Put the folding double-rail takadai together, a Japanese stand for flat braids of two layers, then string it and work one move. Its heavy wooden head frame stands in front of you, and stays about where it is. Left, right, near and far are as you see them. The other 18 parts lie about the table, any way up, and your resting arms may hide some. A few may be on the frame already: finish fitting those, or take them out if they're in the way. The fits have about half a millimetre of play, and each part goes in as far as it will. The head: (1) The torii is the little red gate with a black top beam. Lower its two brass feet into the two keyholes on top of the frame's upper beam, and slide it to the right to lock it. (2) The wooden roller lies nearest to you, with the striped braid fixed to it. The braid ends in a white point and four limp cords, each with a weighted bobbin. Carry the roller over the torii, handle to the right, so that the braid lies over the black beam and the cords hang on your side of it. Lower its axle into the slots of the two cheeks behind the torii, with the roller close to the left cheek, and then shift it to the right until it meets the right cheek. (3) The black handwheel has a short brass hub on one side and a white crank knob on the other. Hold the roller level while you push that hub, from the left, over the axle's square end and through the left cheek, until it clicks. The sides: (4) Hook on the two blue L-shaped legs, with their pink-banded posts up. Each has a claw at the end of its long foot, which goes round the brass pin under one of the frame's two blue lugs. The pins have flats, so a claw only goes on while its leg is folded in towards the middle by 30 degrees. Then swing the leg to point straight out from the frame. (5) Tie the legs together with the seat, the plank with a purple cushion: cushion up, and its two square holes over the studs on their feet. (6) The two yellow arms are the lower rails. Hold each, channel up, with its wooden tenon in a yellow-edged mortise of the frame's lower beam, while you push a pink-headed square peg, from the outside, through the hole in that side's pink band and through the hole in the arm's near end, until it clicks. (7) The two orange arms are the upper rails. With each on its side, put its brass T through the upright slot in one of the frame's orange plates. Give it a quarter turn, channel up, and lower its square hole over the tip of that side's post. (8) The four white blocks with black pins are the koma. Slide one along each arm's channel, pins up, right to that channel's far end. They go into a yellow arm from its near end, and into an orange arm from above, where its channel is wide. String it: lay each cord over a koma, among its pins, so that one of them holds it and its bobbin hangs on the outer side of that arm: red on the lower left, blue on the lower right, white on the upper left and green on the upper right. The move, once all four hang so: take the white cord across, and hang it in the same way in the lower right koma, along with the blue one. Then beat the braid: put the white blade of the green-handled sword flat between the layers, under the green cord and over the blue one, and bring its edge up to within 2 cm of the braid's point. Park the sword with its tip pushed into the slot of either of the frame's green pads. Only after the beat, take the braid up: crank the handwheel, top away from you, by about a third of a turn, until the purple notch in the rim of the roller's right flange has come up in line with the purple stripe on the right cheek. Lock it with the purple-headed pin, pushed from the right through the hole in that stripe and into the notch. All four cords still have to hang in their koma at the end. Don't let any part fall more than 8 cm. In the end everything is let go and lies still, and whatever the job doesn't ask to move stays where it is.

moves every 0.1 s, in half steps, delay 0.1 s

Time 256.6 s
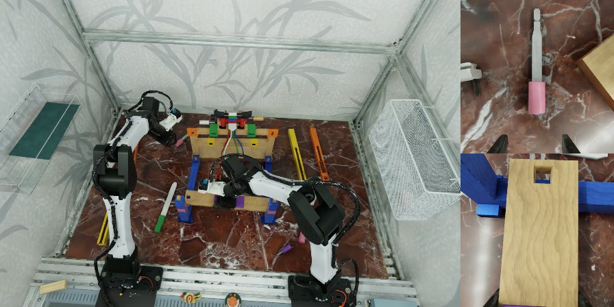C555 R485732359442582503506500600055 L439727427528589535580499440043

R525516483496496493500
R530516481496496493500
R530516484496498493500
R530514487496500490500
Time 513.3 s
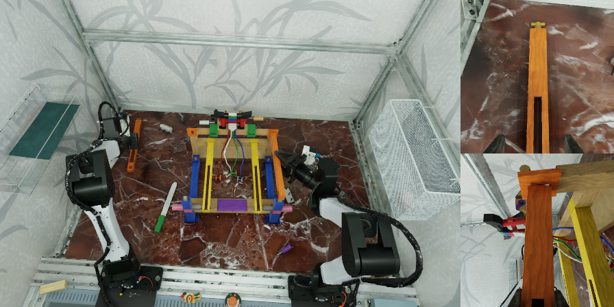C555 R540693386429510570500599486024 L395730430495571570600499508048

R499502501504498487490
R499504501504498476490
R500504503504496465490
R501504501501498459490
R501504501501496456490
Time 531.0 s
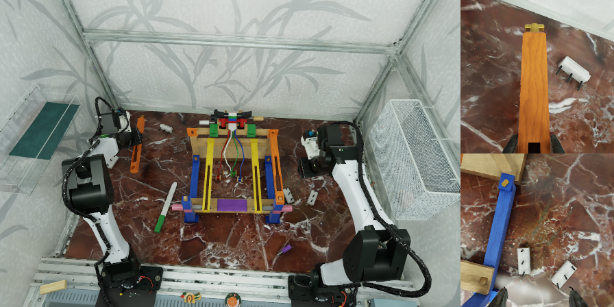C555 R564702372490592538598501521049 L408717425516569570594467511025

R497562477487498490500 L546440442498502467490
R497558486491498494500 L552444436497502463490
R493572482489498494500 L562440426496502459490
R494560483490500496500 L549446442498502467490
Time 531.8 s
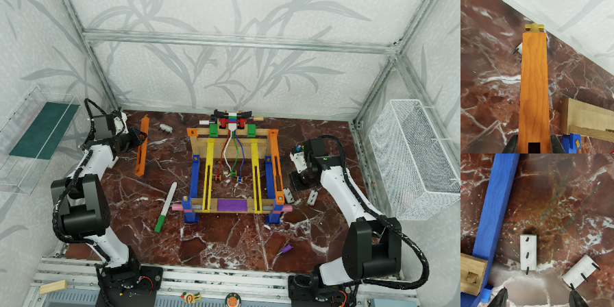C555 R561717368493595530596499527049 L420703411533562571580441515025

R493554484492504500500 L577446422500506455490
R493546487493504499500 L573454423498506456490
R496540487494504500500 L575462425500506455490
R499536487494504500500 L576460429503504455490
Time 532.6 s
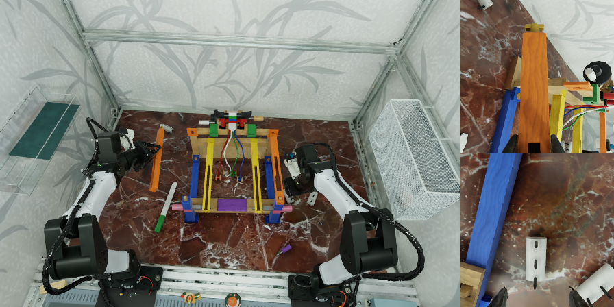C555 R558724368492596528596500528049 L438696392553548570553417517025

R504522484493506499500 L569468442507506456490
R506520483493506499500 L572466442508504455490
R506520483493504499500 L559470452507504462490
R506520483493504499500 L559470454507504459490
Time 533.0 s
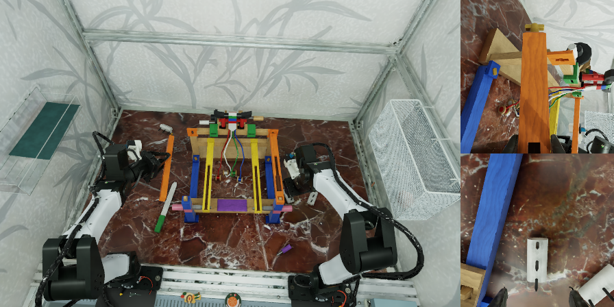C555 R558724368492596528596500528049 L449695383562538569536408518025

R506520483493504499500 L556468460508502458490
R506520483493504499500 L542476466508500466490
R506520483493504499500 L542476472508500466490
R506516486494504500500 L535470481513496467490
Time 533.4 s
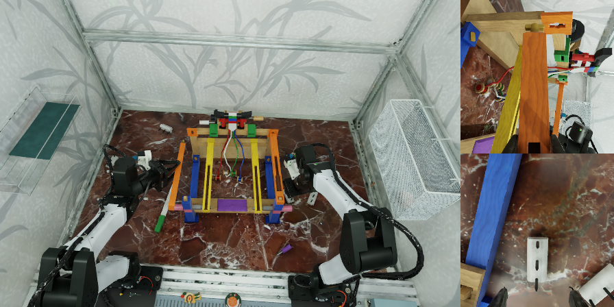C555 R558725367493596527596500528049 L458695376569526567518403519025

R503510492 L528476486511496474490
R503504497 L525478497510496476490
L518476513511494477490
L516486515510496479490
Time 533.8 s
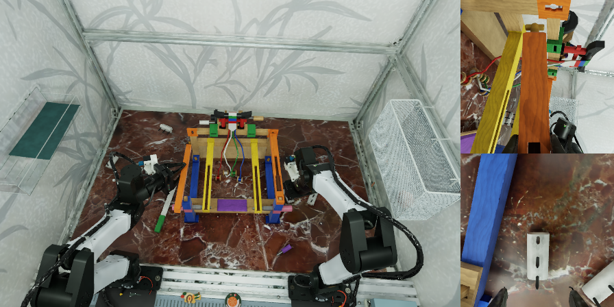C555 R558726366493596525596500527049 L463695375571518568507402519025

L510488507510498484490
L501482507513498490490
L500476508514498494490
L500482511513498496490
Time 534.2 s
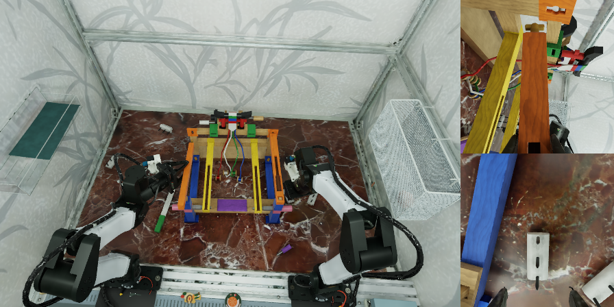C555 R558727366493596525596500527049 L465695377571513569500402519025

L499486510508500497490
L499482510511500497490
L500476511511500497490
L501472510513502499490
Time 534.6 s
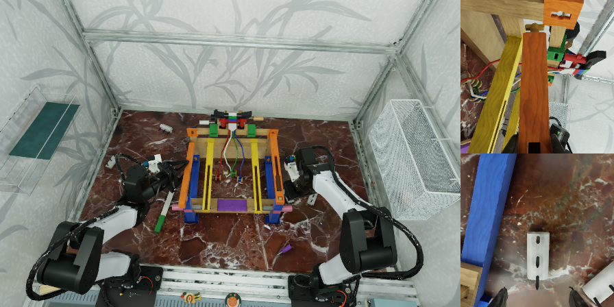C555 R558727366493597525596500527049 L465698379571514569500402520025

L500470508513502499490
L500468506514502497490
L500470503514502497490
L500472503513502499490
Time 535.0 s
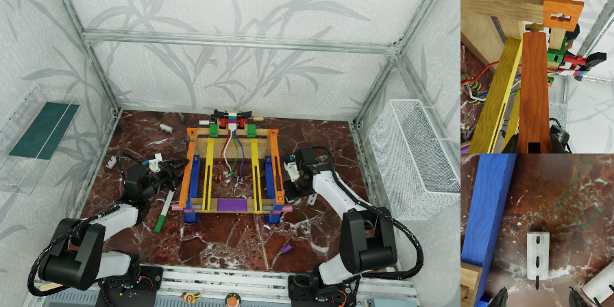C555 R558727366493597525596500527049 L465697380571514569500402520025

L500472500513502499490
L500472500513502499490
L500472500513502499490
L500472500513502499490
L500472500513502499490
L500472500513502499490
L500476500510502499490
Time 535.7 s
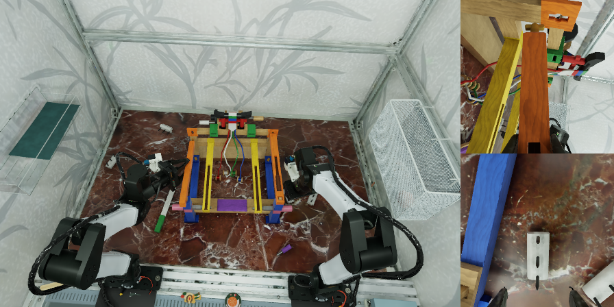C555 R558727366493597525596500527049 L465697380571513569499402519025

L500480500508502500490
L500484500506500500490
L499486499
L499488499
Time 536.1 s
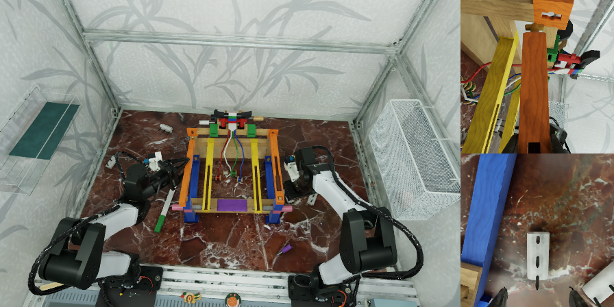C555 R558727366493597525596500527049 L466696380571511569499401517025

L499488499
L499490499
L499490499
L499490499
L499490499
L499492501
hold
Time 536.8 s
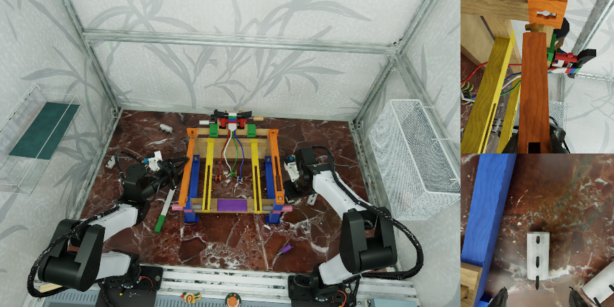C555 R558727366493597525596500527049 L466694380571510569499401516025

hold
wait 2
L499496504
L497494506
L499496510
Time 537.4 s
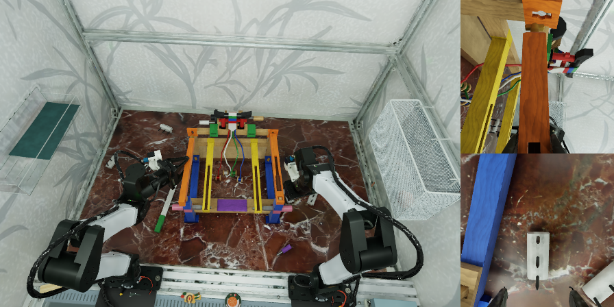C555 R558727366493597525596500527049 L465693380571509570499401514025

L499502510
L500510511
L499516513493500501490
L500520508493500501490
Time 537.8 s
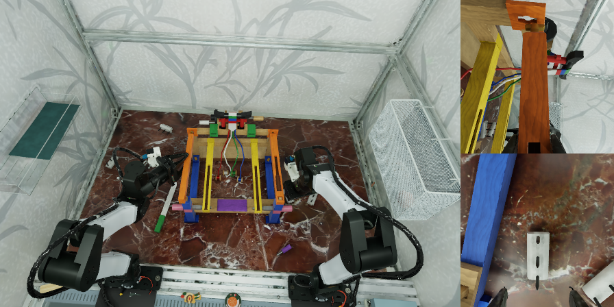C555 R558727366493597525596500527049 L465691382571507570498401512025

L501518504493500501490
L501516501493500501490
L501516501493500501490
L501516501493500501490
L501516501493500501490
L501516501493500501490
L501516501493500501490
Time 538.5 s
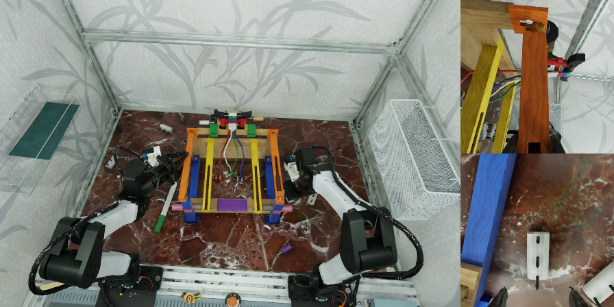C555 R558727366493597525596500527049 L465691383571508570498401513025

L501514499
L501510499
L501506499
L500506500
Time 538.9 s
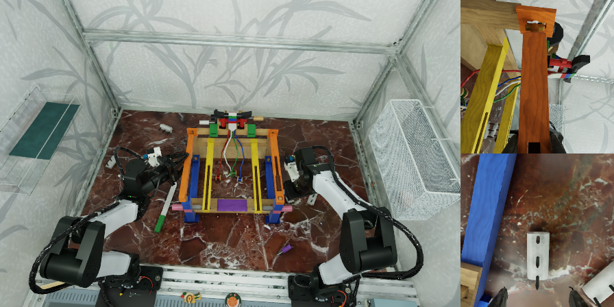C555 R558727366493597525596500527049 L465692383571510570499401515025

L500504500
L500504500
L501504499
L501504499
L500504500
L500504500
L500504500
L501504499
L500504500
L500504500
L500504500
L501504499
L501504499
L500504500
L500504500
hold
L500504500
hold
hold
L501504499
L501504499
L500504500
L500504500
L500504500
L500504500
hold
L499504501
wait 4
L501502499
hold
L503502497
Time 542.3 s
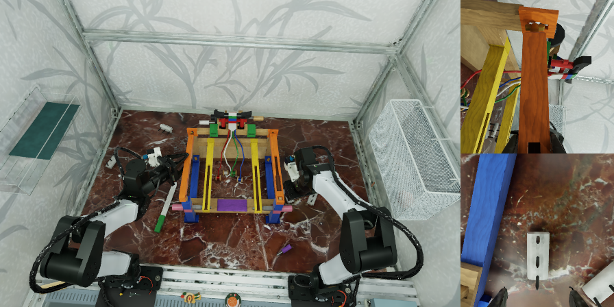C555 R558727366493597525596500527049 L465693383570510570499401516025

L503502497
L503502497
L503502497
L503502497
L503502497
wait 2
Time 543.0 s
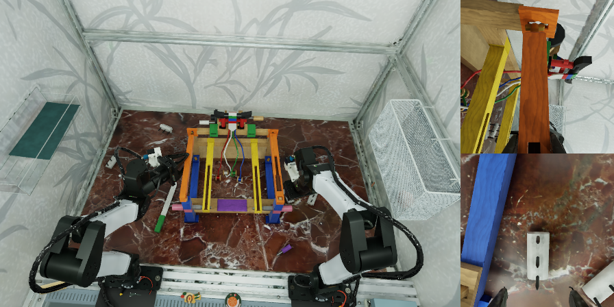C555 R558727366493597525596500527049 L465693383570510570499401516025

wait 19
L500500503
L501502504
L500498506
L501496504
L501492504
L500490506
L501488504
L501484504
L501484504
L500484506
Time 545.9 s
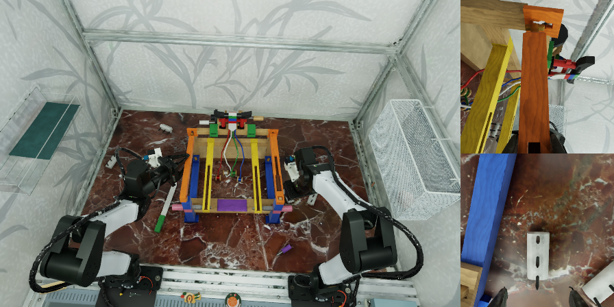C555 R558727366493597525596500527049 L465694383570512570499401517025

L500480506
L500480506
L500480506
L501480507
L501480507
L501478507
L501480507
L501478507
L501480507
L501480507
L500480506
L501478507
L501478507
L500480506
L501478507
L501478507
L500478506
L501478507
L501480507
L501478507
L501478507
L500478506
L501478507
L501478507
L501478507
L501478507
L501478507
L500480506
L500484503
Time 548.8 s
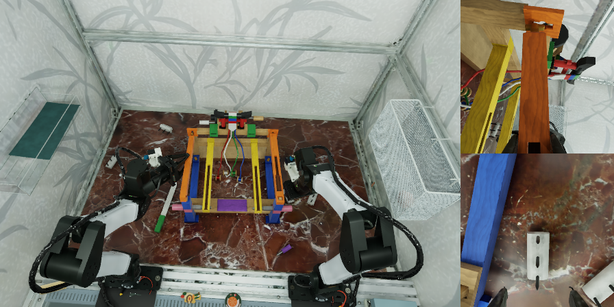C555 R558727366493597525596500527049 L465693383570511570499401517025

L500492500
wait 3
L500496503
L500494503
L500494503
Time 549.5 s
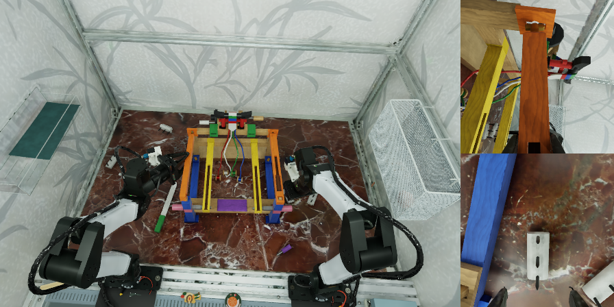C555 R558727366493597525596500527049 L466692383570511570499401516025

hold
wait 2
L500498503501502499490
L499500504
L500500506
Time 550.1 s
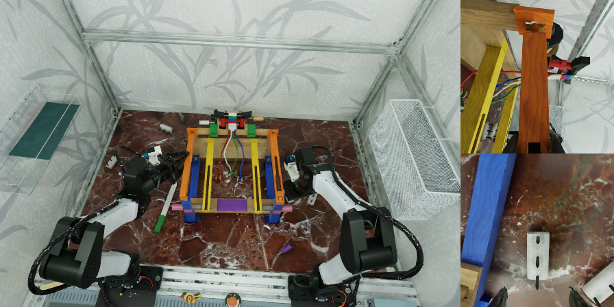C555 R558727366493597525596500527049 L466691383570511570499401516025

L500502508
L500504511503502500490
L501504513
L501504513506502500490
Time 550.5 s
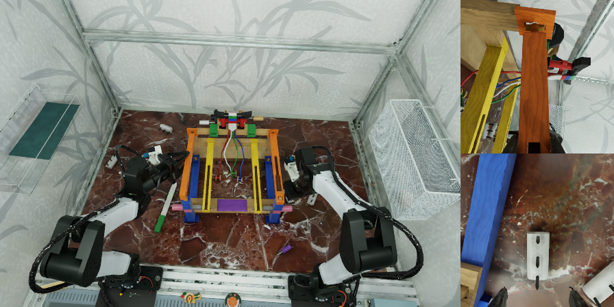C555 R558727366493597525596500527049 L466692384571511570499401517025

L501504513506502500490
L500506511508502500490
L500506511507502501490
L501506510506502500490
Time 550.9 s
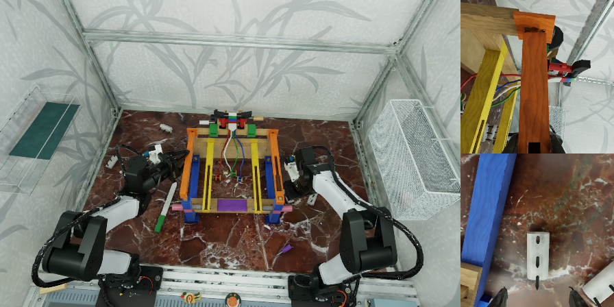C555 R558727366493597525596500527049 L465692386571510570499401516025

L500500500500500500490
hold
hold
hold
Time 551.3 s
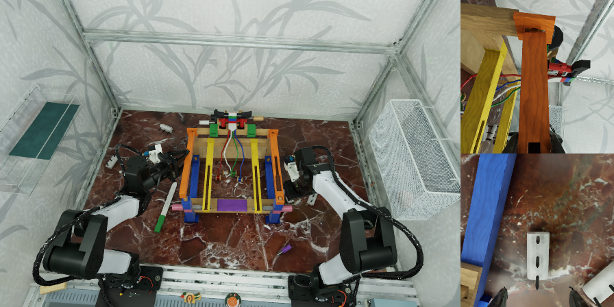C555 R558727366493597525596500527049 L465692386571510570499401516025

L500504503503500500490
L499506504
L499506507506500500490
L500508508508500500490
L501508507508500500490
L500508506507500501490
L500506506507498501490
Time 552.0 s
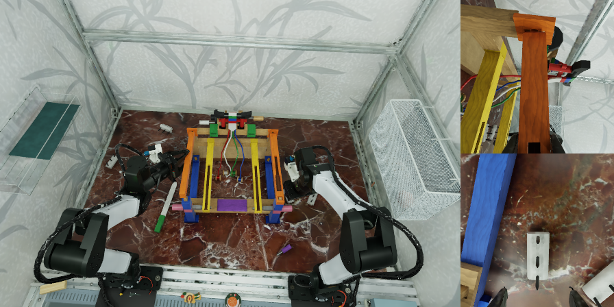C555 R558727366493597525596500527049 L465692386571509570498401515025

L500506503
L500506503
L499506501
L499506501
L499506501
L499506501
L499506501
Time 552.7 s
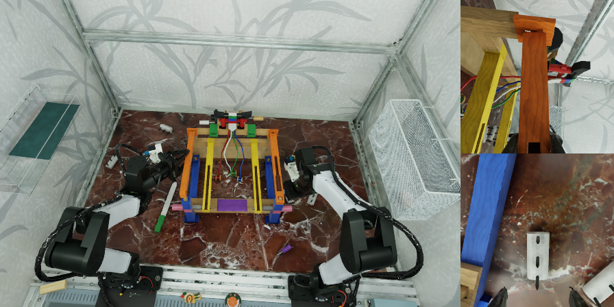C555 R558727366493597525596500527049 L465693387571509570498401514025

L499504501
hold
hold
hold
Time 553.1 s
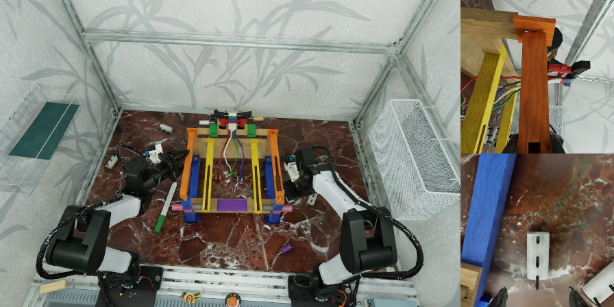C555 R558727366493597525596500527049 L465693387571508570498401513025

hold
L500502500501502513490
L500504500502502524490
L499502501503502534490
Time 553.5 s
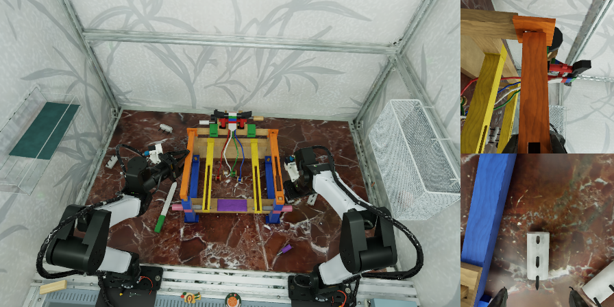C555 R558727366493597525596500527049 L465694387571509570503401511025

L499500501499502538490
L500500500497504542490
L499500501497504542490
L500500500497504545490
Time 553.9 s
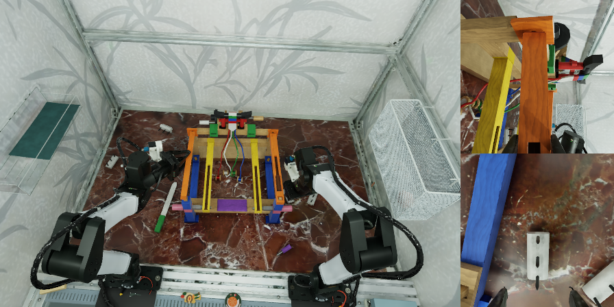C555 R558727366493597525596500527049 L465694387570522568521403510025

L500500500497504545490
L500500500497502545490
L499500499497502545490
L499500499497502545490
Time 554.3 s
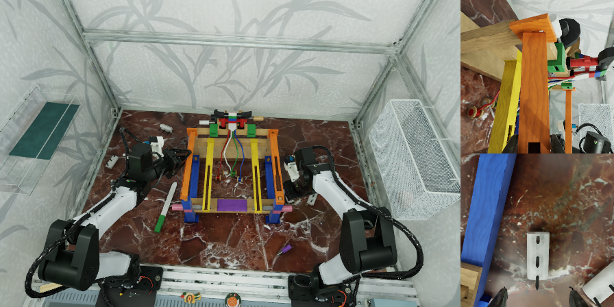C555 R558727366493597525596500527049 L466694387565536567541409509025

L497500500497502545490
L497500500499504544490
L494500500499504544490
L494500500499504544490
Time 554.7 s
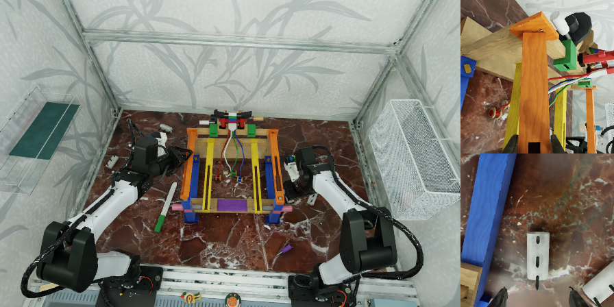C555 R558727366493597525596500527049 L466694386557549566559420509025

L494500500499504544490
L494500500499504544490
L494500500499504544490
L494500500499504544490
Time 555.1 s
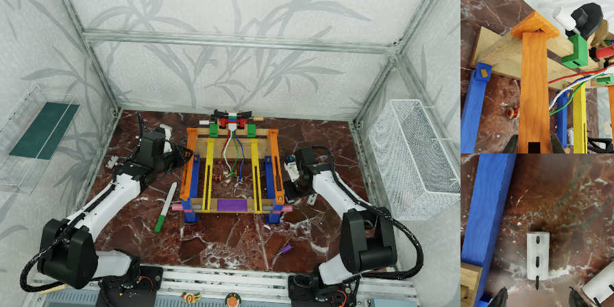C555 R558727366493597525596500527049 L466694386547560565574434507025

L494500500499504544490
L494500500499504544490
L494500500499504544490
L494500500499504544490
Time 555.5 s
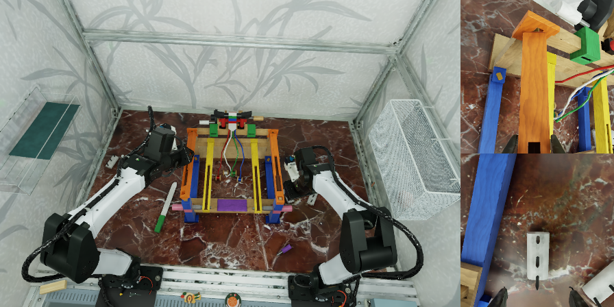C555 R558727366493597525596500527049 L466694386534568564587451506025

L492498500499504544490
L492498500499504544490
L492498500499504544490
L493498499499504544490
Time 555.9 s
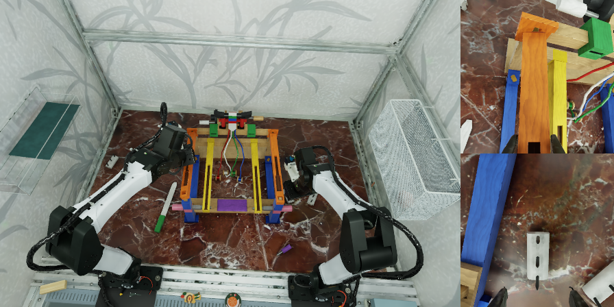C555 R558727366493597525596500527049 L466694386521574564595470504025

L493498499499504544490
L493498499497504542490
L493498499497506542490
L493498499497504531490
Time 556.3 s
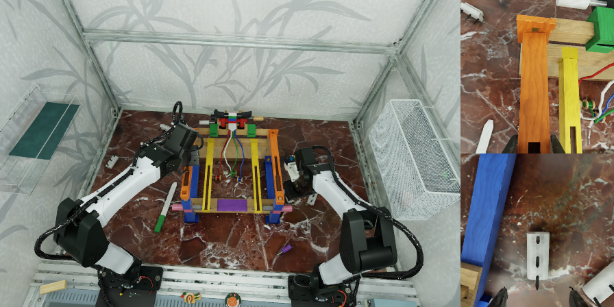C555 R558727366493597525596500527049 L465694386506577563600491502025

L496498499497504520490
L496498499499502510490
L496498499
hold
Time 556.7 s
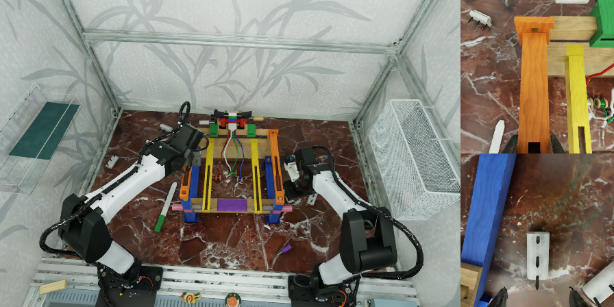C555 R558727366493597525596500527049 L465694386502577564600497500025

hold
hold
hold
hold
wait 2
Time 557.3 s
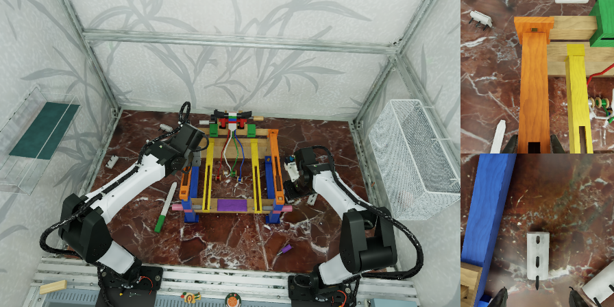C555 R558727366493597525596500527049 L465694386501577563600498500025

hold
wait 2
L500502497
L500504494503498500490
L500508494506498500490
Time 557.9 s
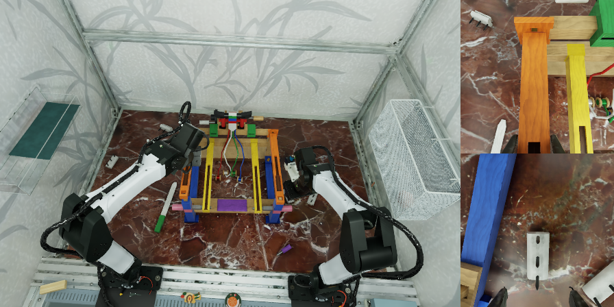C555 R558727366493597525596500527049 L465694386501577563600499500025

L501510493507498499490
L501512493508498497490
L500510494510498496490
L500510494508500494490
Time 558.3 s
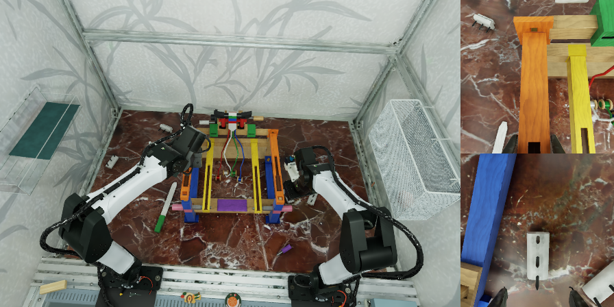C555 R558727366493597525596500527049 L465695386499575566600501500025

L500510494508500494490
L499510493508500494490
L500510494508500497490
L500510494508500497490
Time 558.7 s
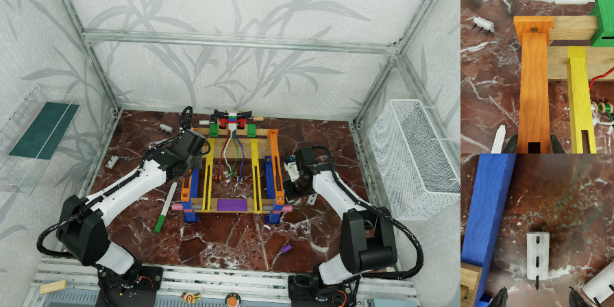C555 R558727366493597525596500527049 L465696386500573569600500500025

L500512494508500497490
L500510494507500496490
L500508494504500496490
L500506494
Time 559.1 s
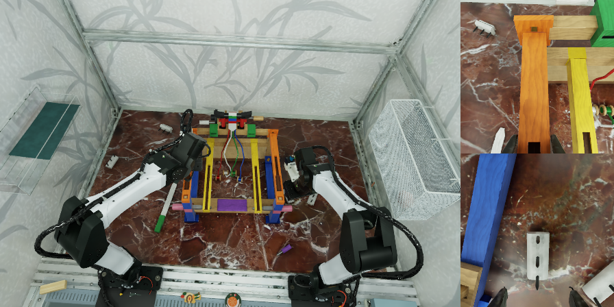C555 R558727366493597525596500527049 L465697386499571571600500501025

L499506493
L499506493
L499506493
L499506493
L499506493
L500506494
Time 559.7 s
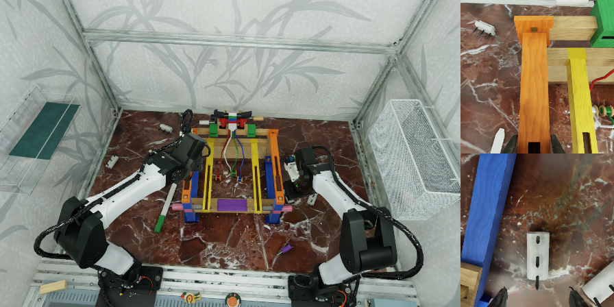C555 R558727366493597525596500527049 L465697386500570571600499501025

L500506494
L500506494
L500506494
L500506494
L500506494
L500504494
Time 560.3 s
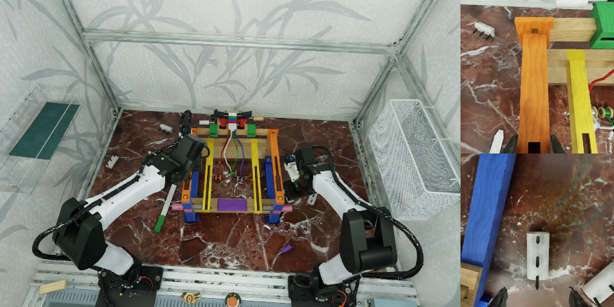C555 R558727366493597525596500527049 L465697386500569572600499501025

L500506494
L500506494
L500504494
L500504494
L500504494
L500504494
L500504494
L500504494
L499504496
L499504496
L492502497499498501490
L483500500501496504490
L483500500500496506514
L483500500500496506512
L484500501500496506511
L484500501500496506500
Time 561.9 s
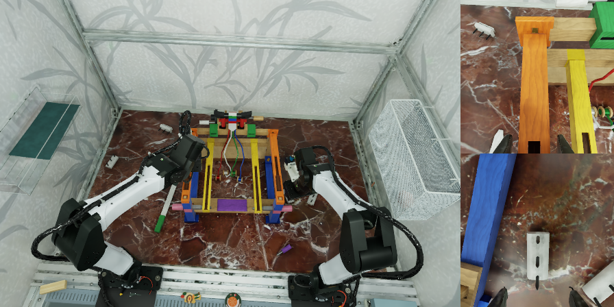C555 R558727366493597525596500527049 L465697386501569572600498500036

L484500501500496506500
L484500501500496506500
L489484489500496503500
L494468477
L497454469499500501500
L503442466
L498452479
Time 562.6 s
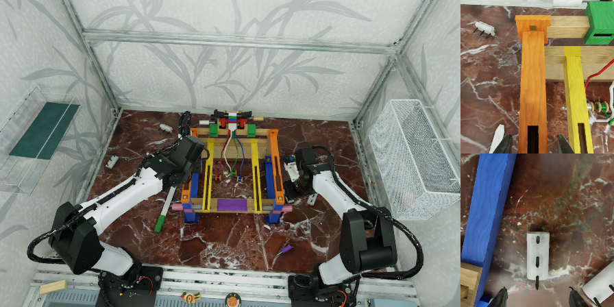C555 R558727366493597525596500527049 L466692383502569572600498499036

L493472487
L487492493499496504500
L487496496499496504500
L490494499
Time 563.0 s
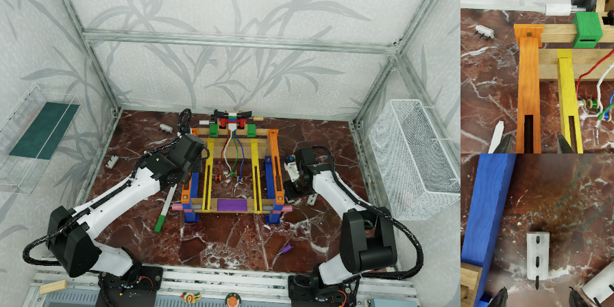C555 R558727366493597525596500527049 L467689381503569572600497499036

L490496499
L490496499
L490496499
L490496499
L490496499
L490496499
L490496499
L494494500
L496494501
